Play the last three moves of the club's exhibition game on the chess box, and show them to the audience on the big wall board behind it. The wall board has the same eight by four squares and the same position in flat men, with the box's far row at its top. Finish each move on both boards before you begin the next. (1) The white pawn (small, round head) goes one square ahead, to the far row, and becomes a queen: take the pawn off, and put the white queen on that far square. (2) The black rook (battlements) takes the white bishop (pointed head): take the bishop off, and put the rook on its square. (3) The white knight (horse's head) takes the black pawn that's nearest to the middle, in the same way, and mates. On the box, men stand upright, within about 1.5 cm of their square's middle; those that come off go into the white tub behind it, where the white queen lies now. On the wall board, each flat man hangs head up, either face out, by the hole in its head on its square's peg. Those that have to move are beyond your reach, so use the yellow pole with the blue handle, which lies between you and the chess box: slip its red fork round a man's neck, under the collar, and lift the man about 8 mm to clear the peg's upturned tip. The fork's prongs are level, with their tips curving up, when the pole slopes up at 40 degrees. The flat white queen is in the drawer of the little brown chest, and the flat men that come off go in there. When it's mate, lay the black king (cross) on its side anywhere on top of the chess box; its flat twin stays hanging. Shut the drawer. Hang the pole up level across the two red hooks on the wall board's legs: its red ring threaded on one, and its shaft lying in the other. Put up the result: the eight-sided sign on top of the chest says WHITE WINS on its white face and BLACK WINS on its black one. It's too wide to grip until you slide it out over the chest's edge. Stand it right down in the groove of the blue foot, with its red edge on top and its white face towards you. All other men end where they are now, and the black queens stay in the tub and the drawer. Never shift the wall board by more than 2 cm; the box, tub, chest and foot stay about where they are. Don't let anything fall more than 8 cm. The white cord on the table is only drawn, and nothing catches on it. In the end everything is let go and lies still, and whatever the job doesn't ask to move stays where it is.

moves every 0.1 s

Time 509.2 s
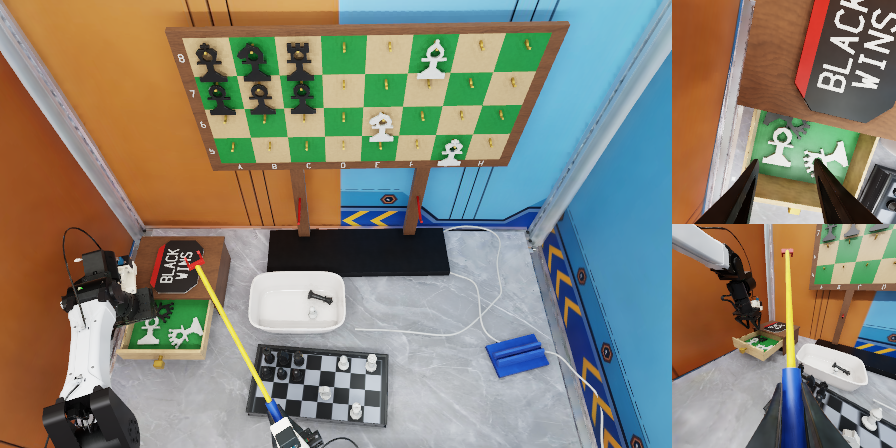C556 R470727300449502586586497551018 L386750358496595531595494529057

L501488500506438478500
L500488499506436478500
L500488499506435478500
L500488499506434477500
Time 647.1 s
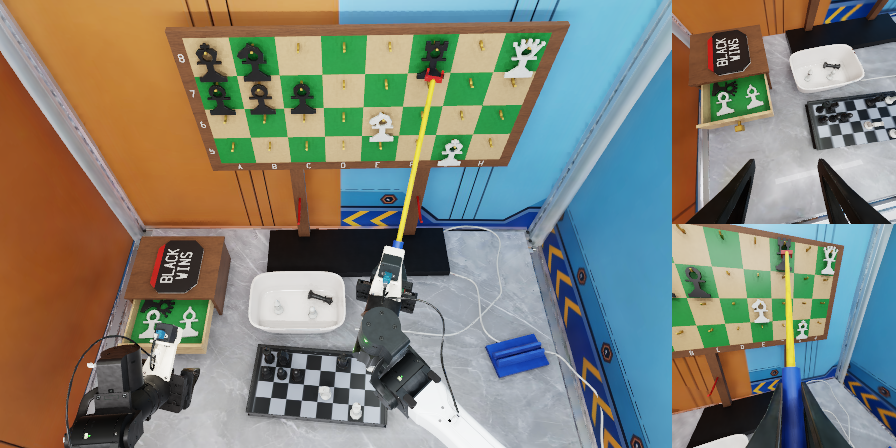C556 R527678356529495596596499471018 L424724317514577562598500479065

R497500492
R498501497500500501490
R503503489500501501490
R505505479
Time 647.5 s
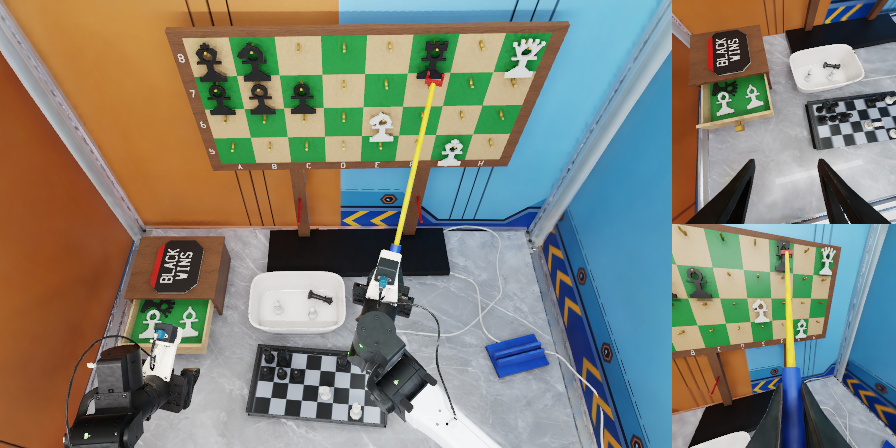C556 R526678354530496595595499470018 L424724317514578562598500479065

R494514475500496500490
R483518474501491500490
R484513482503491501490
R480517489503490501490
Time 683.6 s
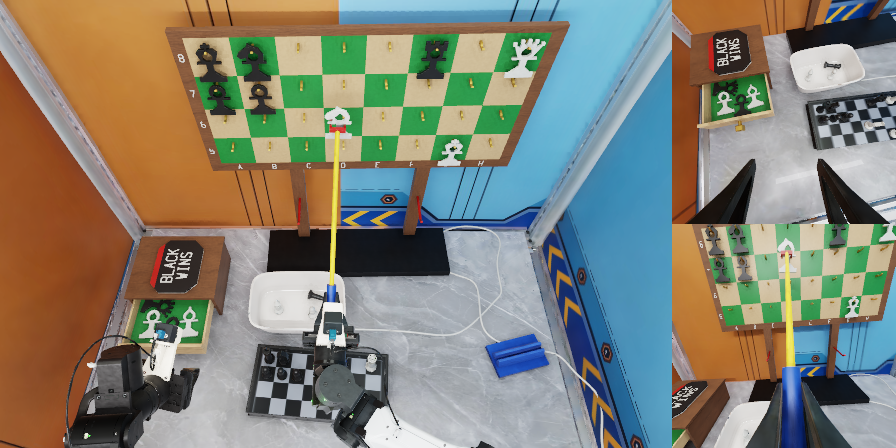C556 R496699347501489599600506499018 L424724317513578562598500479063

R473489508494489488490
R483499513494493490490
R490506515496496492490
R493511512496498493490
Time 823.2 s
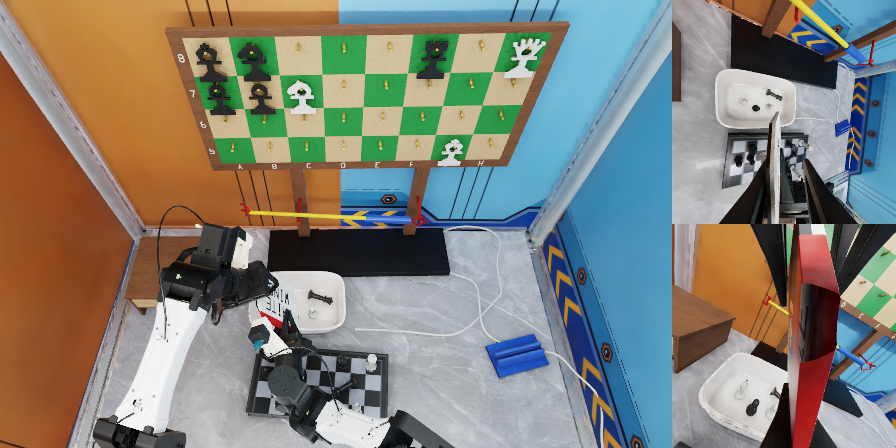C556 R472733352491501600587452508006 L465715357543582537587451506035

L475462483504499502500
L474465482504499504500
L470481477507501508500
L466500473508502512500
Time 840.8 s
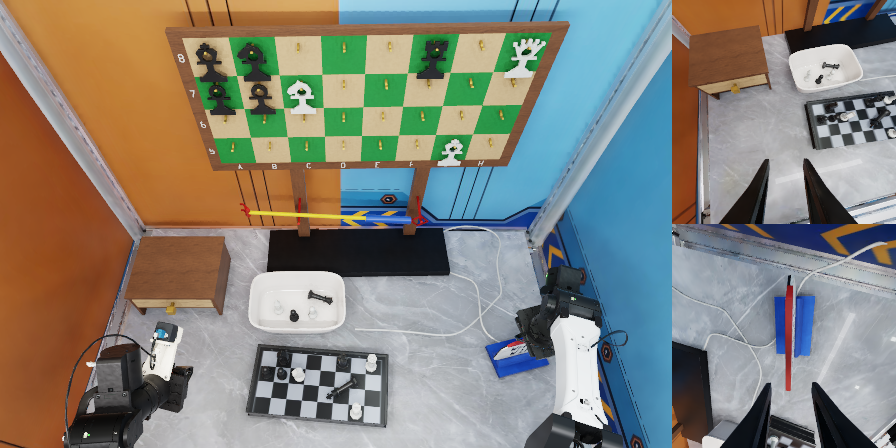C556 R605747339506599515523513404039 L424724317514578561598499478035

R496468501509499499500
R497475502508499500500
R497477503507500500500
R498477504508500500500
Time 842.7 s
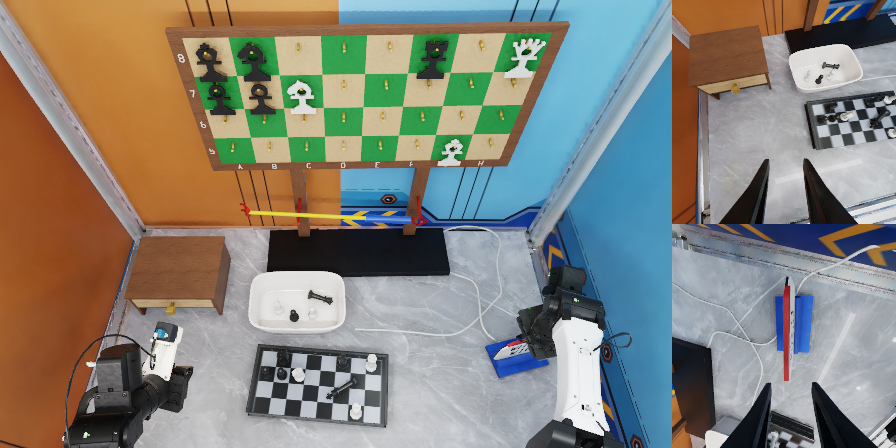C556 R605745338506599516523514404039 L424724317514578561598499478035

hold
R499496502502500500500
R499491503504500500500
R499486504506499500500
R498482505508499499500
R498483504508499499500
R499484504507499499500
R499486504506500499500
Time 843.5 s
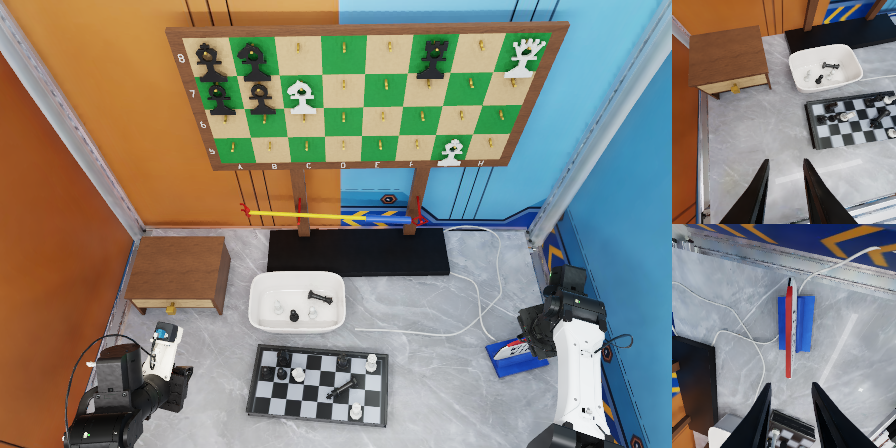C556 R605743339506598518523516404039 L424724317514578561598499478035

R499489504505499499500
R499489503505499500500
R500489503505500500500
R500489503505500499500
R499489504505499499500
R499489503505499499500
R500489503505500499500
R500489503505500499500
R500489503505500499500
R500489503505500499500
R500489503505500499500
R500490503505500499500
R500492503504500500500
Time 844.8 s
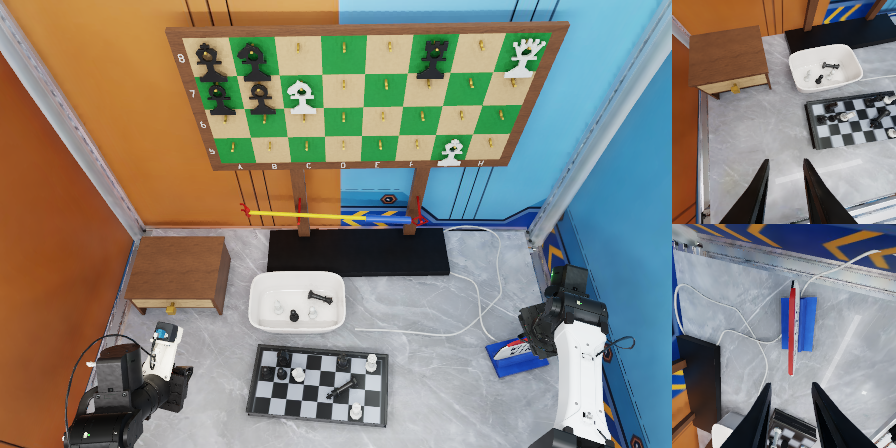C556 R605741339507598521524519405039 L424724317514578561598499478035

R499497502
hold
hold
hold
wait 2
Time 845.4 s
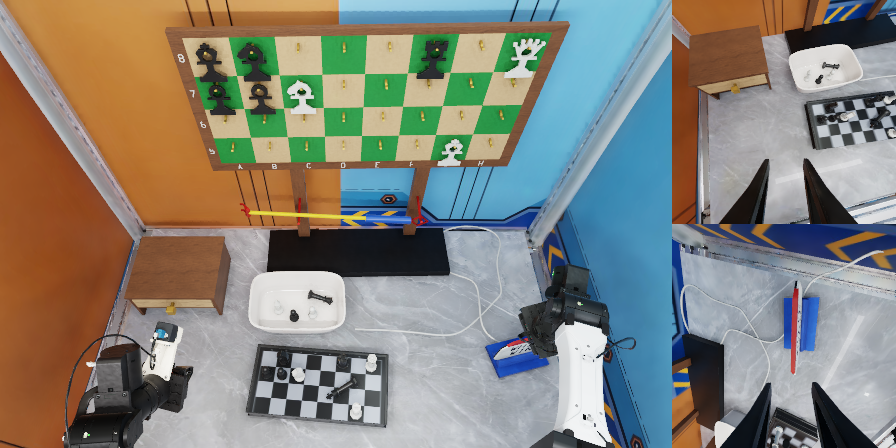C556 R604740339507597522524520405039 L424724317514578561598499478035

hold
hold
hold
hold
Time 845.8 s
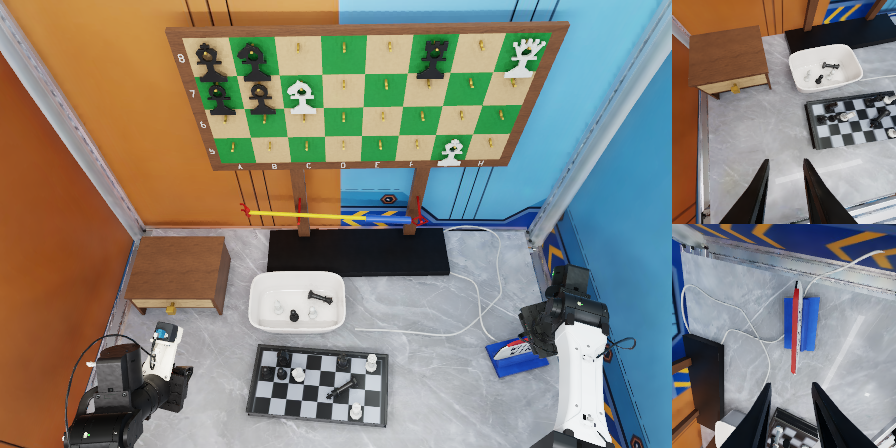C556 R604740340507597522524520405039 L424724317514578561598499478035

done
